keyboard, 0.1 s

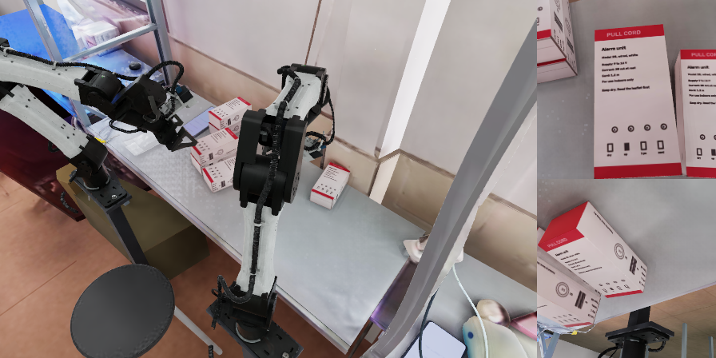R -5 574 632, -48 86 18, -5 18 -98, 18. L -226 594 736, 58 69 42, 54 6 -84, 89. Camera 750, 0 73 69, 100 0 0

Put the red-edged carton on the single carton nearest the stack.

L> r1
